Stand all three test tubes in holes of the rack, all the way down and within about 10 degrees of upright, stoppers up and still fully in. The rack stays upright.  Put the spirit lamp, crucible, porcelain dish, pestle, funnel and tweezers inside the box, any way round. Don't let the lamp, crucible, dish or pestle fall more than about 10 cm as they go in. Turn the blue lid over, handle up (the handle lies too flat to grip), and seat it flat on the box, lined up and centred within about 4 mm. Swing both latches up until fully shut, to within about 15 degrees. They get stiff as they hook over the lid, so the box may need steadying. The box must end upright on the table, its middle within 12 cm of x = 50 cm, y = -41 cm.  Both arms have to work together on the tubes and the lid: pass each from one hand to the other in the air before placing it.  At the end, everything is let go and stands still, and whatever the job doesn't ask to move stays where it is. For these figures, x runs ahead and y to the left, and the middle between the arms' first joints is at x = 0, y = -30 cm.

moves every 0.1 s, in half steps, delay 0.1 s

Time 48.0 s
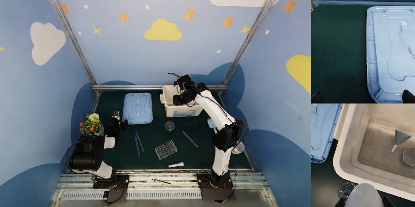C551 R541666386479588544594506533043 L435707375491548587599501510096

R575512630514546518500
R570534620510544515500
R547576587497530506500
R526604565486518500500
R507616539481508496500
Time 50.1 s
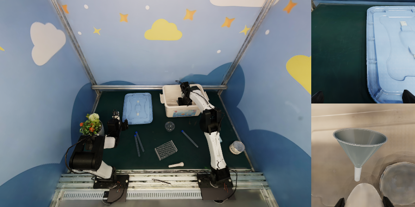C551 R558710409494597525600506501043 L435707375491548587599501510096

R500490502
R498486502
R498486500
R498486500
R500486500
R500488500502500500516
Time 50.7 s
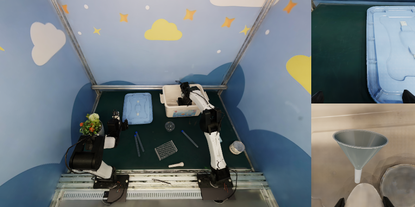C551 R558710410494597525600506501043 L435707375491548587599501510096

R500488500502500500516
R500490500500500500511
R500496500
hold
hold
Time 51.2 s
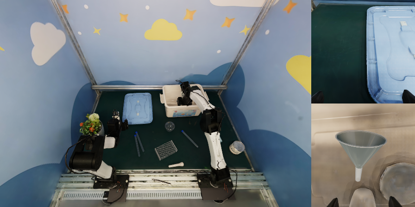C551 R558709410494596526600506501057 L435707375491548587599501510096

R500474502506500501500
R500450502512500502500
R500402502523500505500
R498362502531500508500
R498336500539500509500
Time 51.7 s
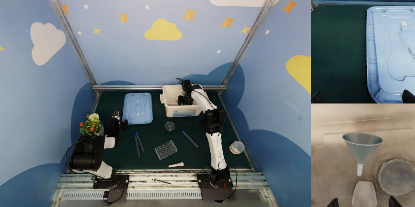C551 R558700409492595531600508502057 L435707375491548587599501510096

R496334497544500511500
R489362463535488506495
R482390436526476499495
R469440397511454489490
R458476374499438480490
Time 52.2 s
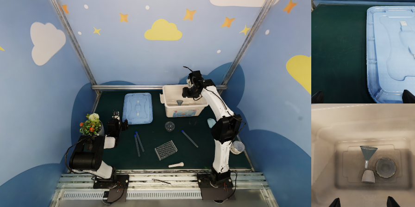C551 R558668401486585551599511508052 L435707375491548587599501510096

R456510356491428475492
R457526348486426471500
R460536342484426470500
R464536339484426470500
R465536337482426470500
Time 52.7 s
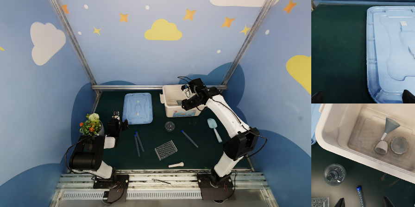C551 R551666372479589540588500547043 L435707375491548587599501510096

R469536335482428470500
R471538332480428470500
R475540332480430468500
R481542333480430466500
R485544335479432464500
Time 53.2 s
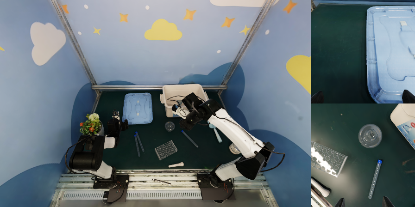C551 R543667339477595523557494582043 L435707375491548587599501510096

R490556338479430460500
R494568343479428458500
R499598363483432460500
R501620383485438464500
R504640421491452473500
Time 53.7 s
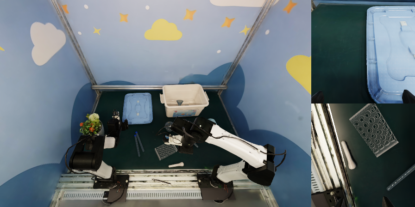C551 R538677306489599504512498599043 L435707375491548587599501510096

R496646452496462484500
R492634481501472494500
R485620496504474498500
R483590506504480499500
R487576508502484498500
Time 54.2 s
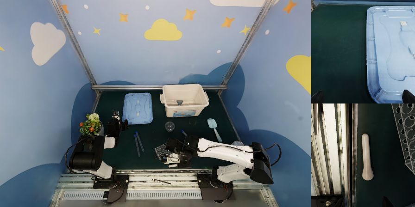C551 R538701297498600499492501600043 L435707375491548587599501510096

R495554505501488496500
R502540502501490494500
R508530499499492492500
R512528497498494488500
R518528496498494486500
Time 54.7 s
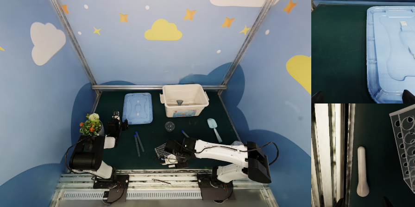C551 R535705298493600501488498599043 L435707375491548587599501510096

R520528496498494486500
R517524494498496488500
R512514497499496492500
R504506498
hold
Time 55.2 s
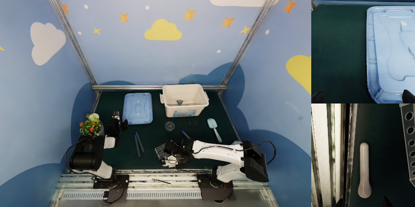C551 R537709298498600500485500599043 L435707375491548587599501510096

hold
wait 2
R500522502
R501544504
R501562506
R495562509
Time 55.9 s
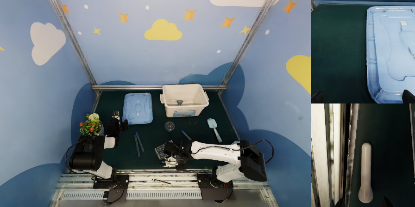C551 R538713297501600499484501599043 L435707375491548587599501510096

R487546510503502506500
R483532510503504508500
R485520510503504508500
R489514509503504508500
R493508507501504506500
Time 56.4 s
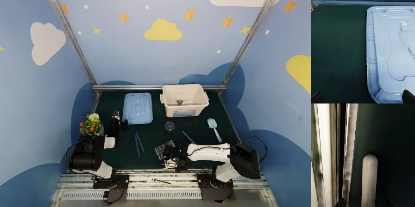C551 R538722297501600500484500599043 L435707375491548587599501510096

R495504507
R495502507
R499500504
R499500504
hold
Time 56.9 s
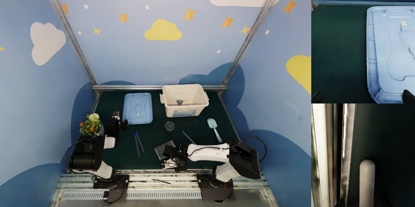C551 R537722298499600500484500599043 L435707375491548587599501510096

hold
hold
hold
hold
R500500498500500500495
R500500498500500500495
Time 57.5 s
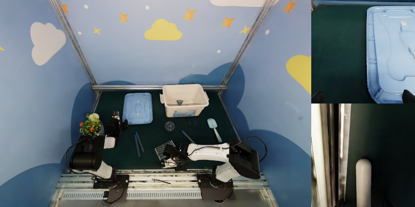C551 R537722299499600500485499599042 L435707375491548587599501510096

R500500498500500500490
R500500498500500500490
R500500498500500500490
R500500500500500500490
R500500500500500500490
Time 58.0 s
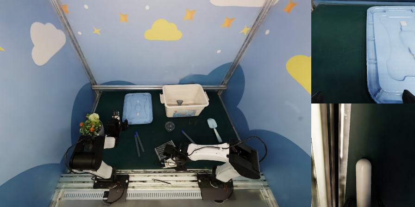C551 R537722299499600500485499599025 L435707375491548587599501510096

R500500500500500500490
R500500500500500500490
R500500500500500500492
R500500500500500500492
R500500500500500500495
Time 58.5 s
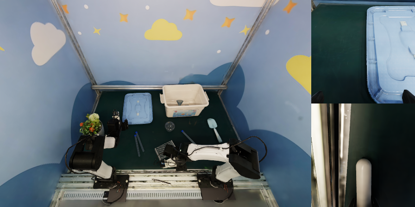C551 R537722299499600500485499599015 L435707375491548587599501510096

R500500500500500500505
R500472500
R500444500
R503392506504502501500
R498346514507504505500
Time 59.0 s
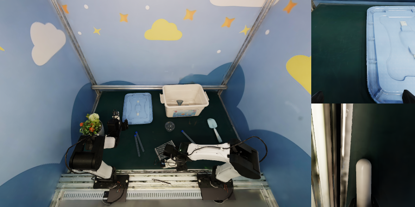C551 R538720298500600500485500599015 L435707375491548587599501510096

R509326537509506505500
R529330555510506499500
R553358588518508496500
R564376607528504496500
R567402629536502499500
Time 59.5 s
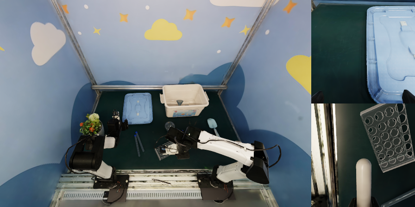C551 R537690310492599507493493599015 L435707375491548587599501510096

R561416646540500501500
R554430658541498503500
R545436668543496505500
R536442675543494507500
R529442680545494506500
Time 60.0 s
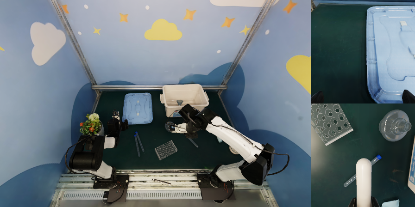C551 R550679338492597525501475597015 L435707375491548587599501510096

R527438684547496508500
R526432686550496510500
R526428686550496510500
R524424687550498512500
R522420689552498512500
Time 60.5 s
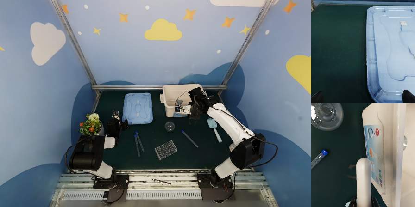C551 R559674370491590544506457590015 L435707375491548587599501510096

R524418687552498512500
R526414686552500512500
R528412686552500512500
R528428686556502513500
R529444684560504515500
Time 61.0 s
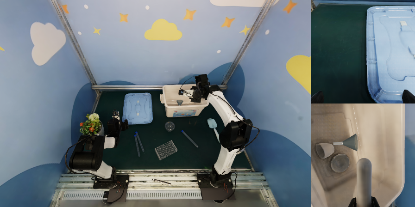C551 R566668404488578562512440579015 L435707375491548587599501510096

R523504648533502508500
R513546621508500503500
R502580580492498501500
R499606542482498498500
R496622513475498497500
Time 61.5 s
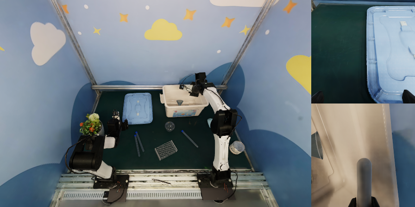C551 R572683427488576564516438577015 L435707375491548587599501510096

R496622513477498497500
R496600517484498498500
R496580519488498498500
R497542521494498499500
R496524517
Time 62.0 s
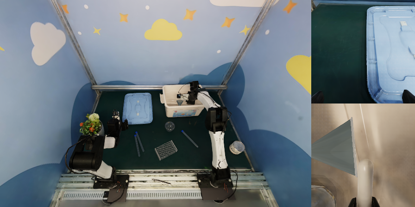C551 R572712427490588547515455588015 L435707375491548587599501510096

R498512512500498500500
R496500513502498500500
R496492515
R496484517506498501500
R496480517508498501500
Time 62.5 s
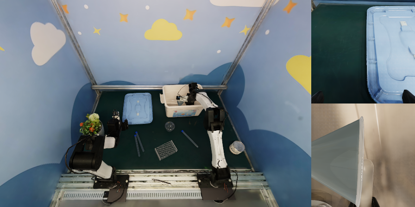C551 R572718426490590542514459590015 L435707375491548587599501510096

R496476519508498501500
R496476519508498501500
R496476519508498501500
R498480514508500501500
R499490508
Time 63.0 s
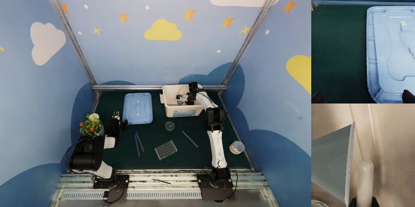C551 R572716427490589544514458589015 L435707375491548587599501510096

R499494504
R499494504
R499496504
R500496502
hold
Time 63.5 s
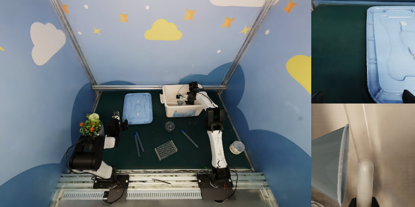C551 R571715428490589545514456589015 L435707375491548587599501510096

hold
hold
hold
hold
R500496498
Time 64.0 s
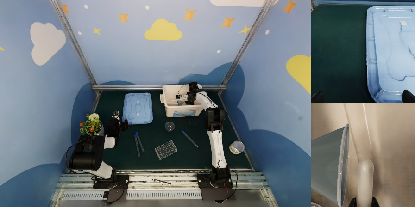C551 R571716428490589545514456589015 L435707375491548587599501510096

R500494500
R500492500
R500490502
R500490502
R500490502502500500516
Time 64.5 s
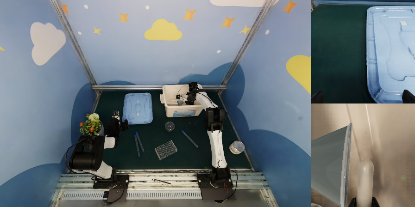C551 R571716428490589545514457589015 L435707375491548587599501510096

R500490502502500500516
R500492502502500500511
R500492502
R500492502
R500492502
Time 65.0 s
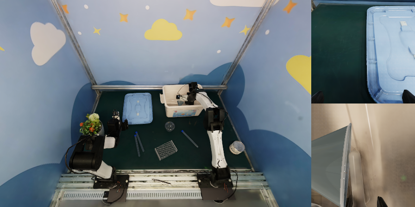C551 R571716428490589545514457589030 L435707375491548587599501510096

R500464502506500501500
R500434502512500500500
R500386502523500503500
R500352500531500504500
R500334500535500504500
R498332502537500503500
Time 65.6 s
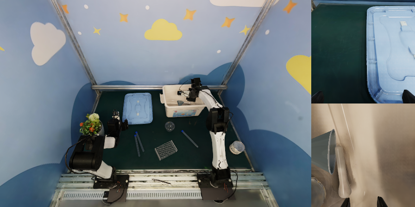C551 R571697428488583555515446583030 L435707375491548587599501510096

R498340502537500503500
R498350502535500504500
R487358479535500504500
R477356461537500505500
R457406415517502504500
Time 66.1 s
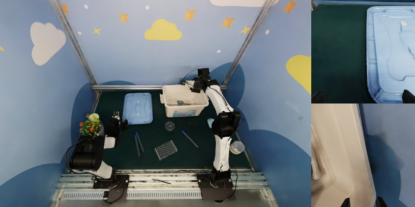C551 R571665426486567573516429568030 L435707375491548587599501510096

R441458386498504502500
R436524373480506501500
R439574369469510498500
R449598365463512497500
R455598365463514497500
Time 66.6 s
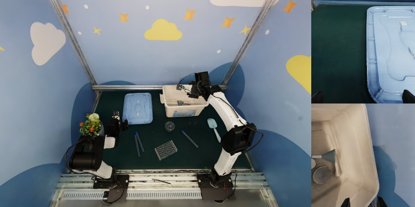C551 R558656400483568572514430570030 L435707375491548587599501510096

R454586363465516496500
R454578361467516496500
R454580359467516496500
R458586356465518494500
R459588354463518493500
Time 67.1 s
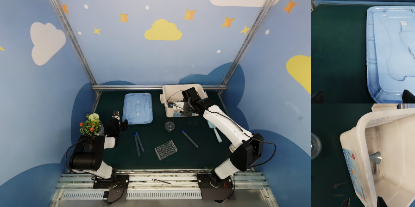C551 R545669370485580558513444582030 L435707375491548587599501510096

R459588354463520493500
R461588352465520490500
R465586349465520490500
R465586349464520488500
R467584351464522488500
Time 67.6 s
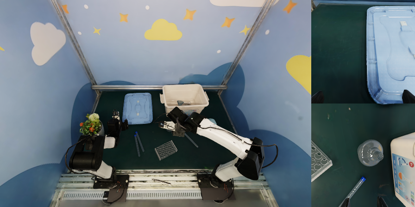C551 R531681340487590540513461591030 L435707375491548587599501510096

R467582351466522486500
R467586349464522486500
R465594347462520483500
R465598347461520481500
R465598347461520481500
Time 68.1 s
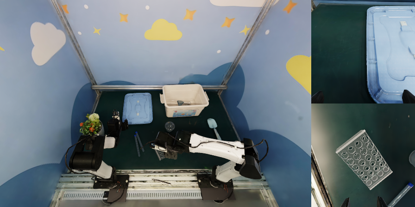C551 R519691310488596524515478596030 L435707375491548587599501510096

R465594349463520480500
R469584365467520482500
R469574381472518483500
R472556409476516487500
R473544429481514490500
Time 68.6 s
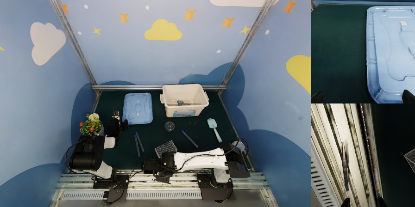C551 R511704282495600506517495598030 L435707375491548587599501510096

R485534458489512491500
R495528478493510489500
R503526492497508488500
R505524495498506488500
R508526497498504486500
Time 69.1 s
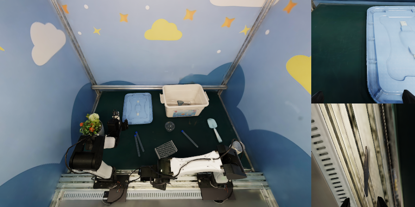C551 R508706276493600500522501598030 L435707375491548587599501510096

R508526497498502486500
R508522497498502488500
R510512499499500492500
R508502499
R506500499
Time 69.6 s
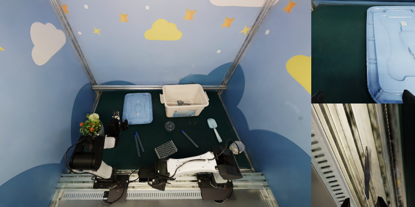C551 R508709275498600500523501597030 L435707375491548587599501510096

hold
hold
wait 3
R499522504
R497546508500498500500
R497564510
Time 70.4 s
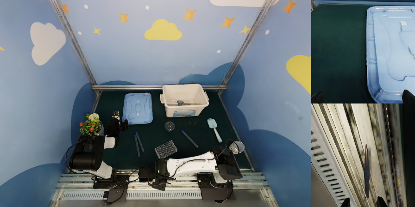C551 R508709275498600500523501597030 L435707375491548587599501510096

R502578512
R501566508
R495552509
R495536507
R497530506
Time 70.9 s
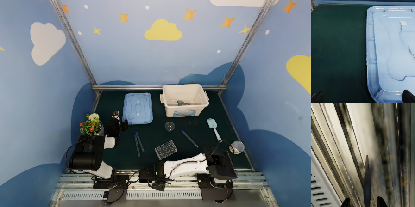C551 R508719275499600500522501597030 L435707375491548587599501510096

R503524506
R505520507
R509516507
R509516507
R511516507
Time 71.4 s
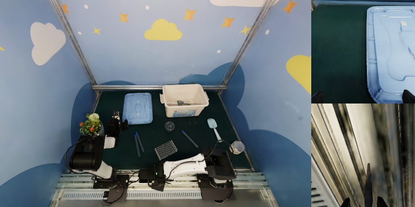C551 R507721275498600500522501597030 L435707375491548587599501510096

R511516507
R509514505
R504508503
R500504500
R500504500
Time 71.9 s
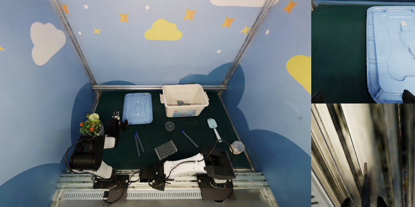C551 R508722276499600499522501598030 L435707375491548587599501510096

R500504502
R502504500
R502504500
R502504500
R504504499
R504504499
R504504499
R504504499
R504508499
R504514499
R504514499500500498495
R504512499500500498495
R504512501502500498490
R504512503504500498490
R505512505506500497490
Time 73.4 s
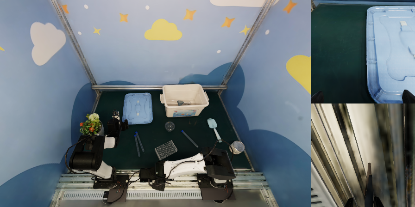C551 R508722275498600496522504597021 L435707375491548587599501510096

R505512511508500497491
R506512515510500497492
R505512511507500495494
R505510507505500495495
R505510507505500495495
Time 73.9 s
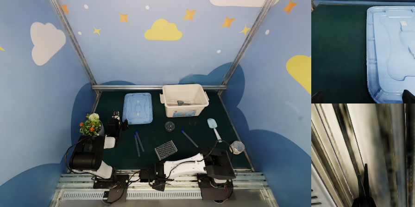C551 R508722275498600497522503598009 L435707375491548587599501510096

R505510507505500495495
R505484509505502495505
R505458509508506497500
R516416534512514498500
R527376557516520500500
R540362594523528507500
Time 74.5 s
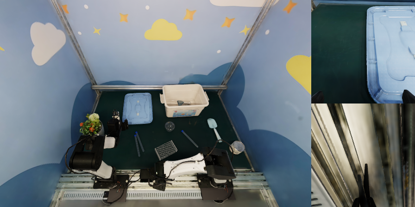C551 R510720277502600499523500597009 L435707375491548587599501510096

R552364624530534512500
R570386640532536510500
R581406645533534506500
R587416642532532502500
R584418641534528502500
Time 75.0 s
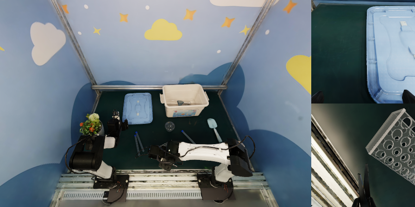C551 R520702301497599514547489588009 L435707375491548587599501510096

R582414641535526504500
R580412641537526505500
R576406642537526507500
R572400642539524509500
R565392647542524511500
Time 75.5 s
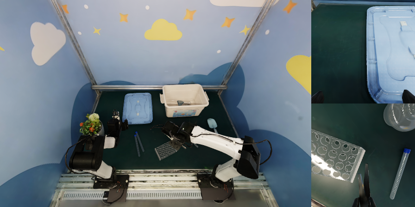C551 R537693328503596529565477572009 L435707375491548587599501510096

R565388649544524511500
R561384651546524510500
R561386651546526510500
R562390653545526508500
R562396653543528507500
